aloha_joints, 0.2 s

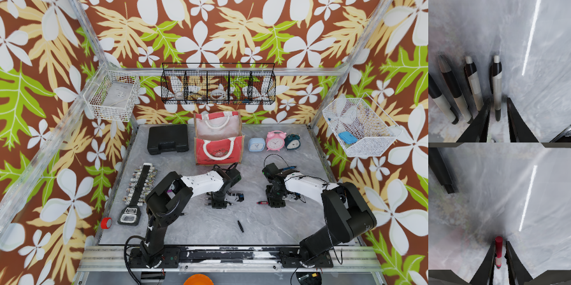R joints 22 92 47 -44 0 110, 227 -212 13, -1 0 -100, -100 -4 1, 17. L joints -49 114 73 -52 0 41, 222 44 14, -3 3 -100, -100 0 3, 22. Camera -105 63 901, 62 0 -78, 0 -100 0
[-0.859, 1.983, 1.279, -0.901, -0.002, 0.710, 0.24, 0.387, 1.607, 0.817, -0.772, 0.001, 1.923, 0.18]

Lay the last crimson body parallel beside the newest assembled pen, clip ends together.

[-0.841, 1.877, 1.324, -1.033, -0.009, 0.720, 0.25, 0.382, 1.618, 0.834, -0.776, 0.001, 1.909, 0.03]
